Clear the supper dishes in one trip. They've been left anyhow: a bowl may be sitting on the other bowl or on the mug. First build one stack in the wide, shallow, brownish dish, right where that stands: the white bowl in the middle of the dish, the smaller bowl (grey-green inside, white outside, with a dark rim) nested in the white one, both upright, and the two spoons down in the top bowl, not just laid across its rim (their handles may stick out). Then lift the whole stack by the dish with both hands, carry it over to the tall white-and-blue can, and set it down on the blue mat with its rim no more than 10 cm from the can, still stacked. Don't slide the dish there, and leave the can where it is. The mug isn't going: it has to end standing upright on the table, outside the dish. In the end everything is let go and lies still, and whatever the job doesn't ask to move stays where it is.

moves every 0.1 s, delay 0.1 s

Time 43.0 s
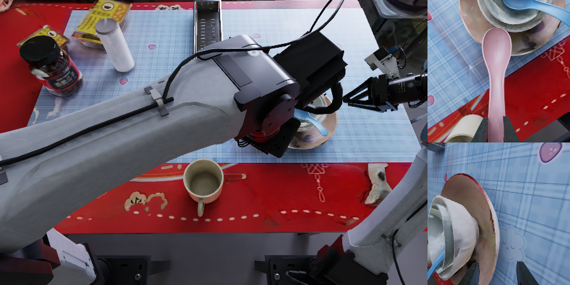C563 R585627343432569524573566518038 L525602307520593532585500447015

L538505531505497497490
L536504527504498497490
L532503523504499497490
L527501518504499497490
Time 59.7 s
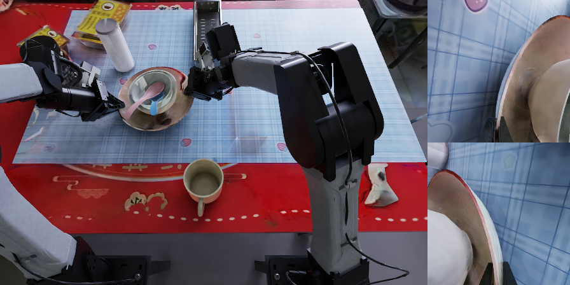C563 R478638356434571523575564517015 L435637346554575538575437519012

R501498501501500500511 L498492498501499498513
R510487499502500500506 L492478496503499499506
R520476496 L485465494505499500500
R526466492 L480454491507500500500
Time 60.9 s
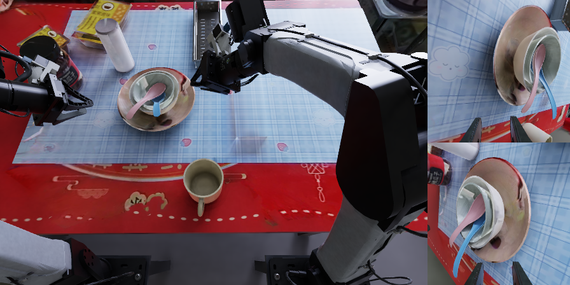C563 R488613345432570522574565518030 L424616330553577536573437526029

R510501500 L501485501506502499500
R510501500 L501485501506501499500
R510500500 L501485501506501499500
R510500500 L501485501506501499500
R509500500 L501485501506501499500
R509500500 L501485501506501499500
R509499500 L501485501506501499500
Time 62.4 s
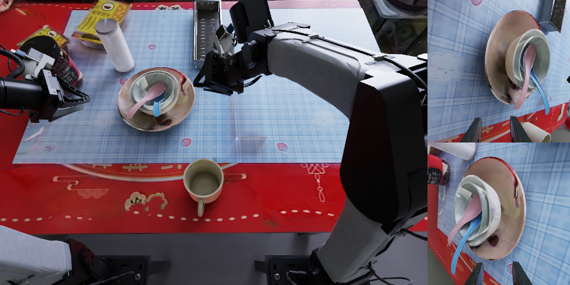C563 R490614344433570523574565517030 L425612331554575539574436521029

R502497501
R502498501
R501498501
R501498501
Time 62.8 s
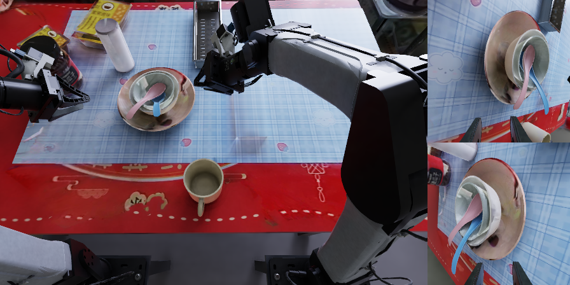C563 R490614344433570523574565518030 L425611331554574540574436520029

R502498501
R502498501
R501498501
R502498501
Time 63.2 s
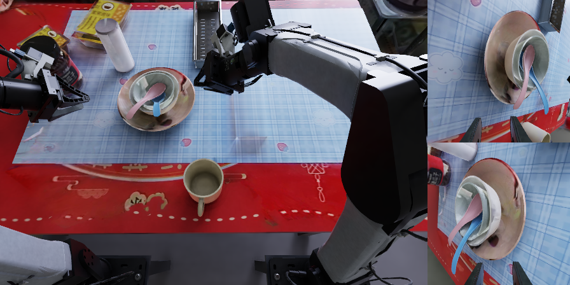C563 R490614344433570523574565518030 L425611331554574540574436520029

R502498501
R502498501
R501498501
R501498501
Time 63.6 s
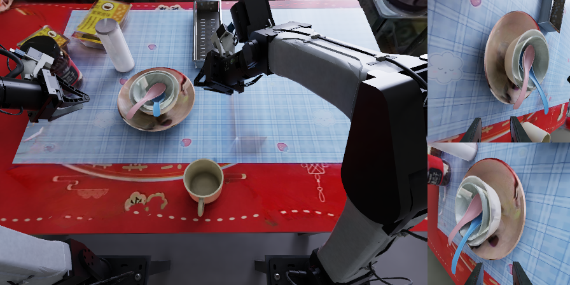C563 R490614344433570523574565518030 L425611331554574540574436520029

R501498501
R501498501
R501498501
R501498501
R501498501
done
